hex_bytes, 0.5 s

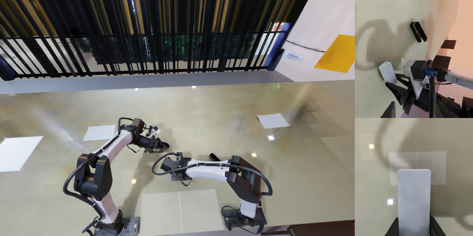R 7 820 302, -4 95 31, 100 2 6, 31. L -82 679 388, 86 50 -8, 49 -86 -10, 43. Camera 861, 0 74 68, 100 0 0

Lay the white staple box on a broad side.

8058027FB80C8067F6BC0800800800800800800849
